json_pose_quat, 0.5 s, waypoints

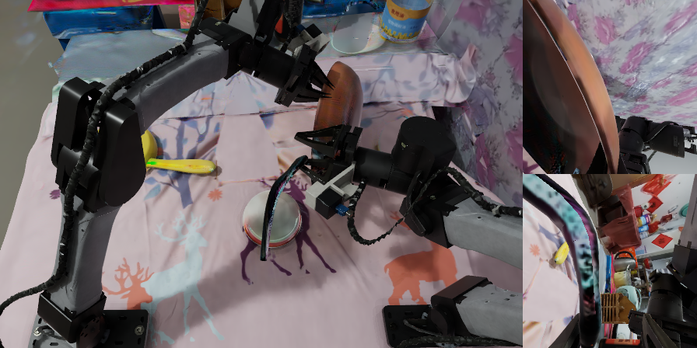R 254 -63 205, 39 91 -15, 28 3 96, 55. L 353 -122 227, -28 -90 -32, -19 -28 94, 4. Camera -78 9 722, 49 -1 -87, -2 -100 0
{"right": {"position": [0.254, -0.063, 0.205], "rotation": [0.050, 0.243, 0.717, 0.652], "gripper": 0.055}, "left": {"position": [0.353, -0.122, 0.227], "rotation": [0.579, 0.797, -0.161, -0.059], "gripper": 0.004}}

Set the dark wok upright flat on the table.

{"right": {"position": [0.236, -0.110, 0.202], "rotation": [0.033, 0.274, 0.723, 0.633]}, "left": {"position": [0.358, -0.124, 0.226], "rotation": [0.575, 0.801, -0.155, -0.050], "gripper": 0.000}}
